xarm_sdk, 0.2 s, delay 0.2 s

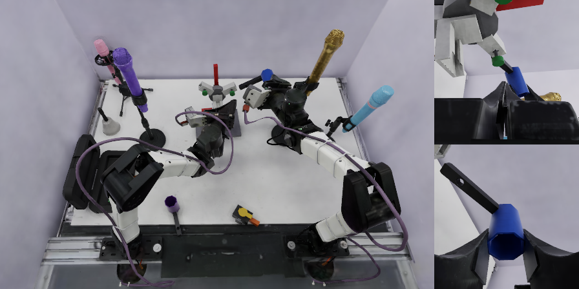R 471 -162 293, 92 39 -9, 23 -34 91, 41. L 417 -35 257, 99 -15 8, -8 1 100, 0. Camera -157 12 948, 51 1 -86, -1 -100 -1
right.set_servo_cartesian([470.8, -162.0, 293.4, 95.3, -23.4, 110.8])
right.set_gripper_position(377)
left.set_servo_cartesian([417.4, -34.8, 257.2, 85.5, 0.0, 81.6])
left.set_gripper_position(0)

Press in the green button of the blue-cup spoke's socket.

right.set_servo_cartesian([471.3, -158.8, 305.8, 92.1, -23.2, 112.6])
right.set_gripper_position(0)
left.set_servo_cartesian([417.5, -34.7, 257.2, 85.5, 0.0, 81.6])
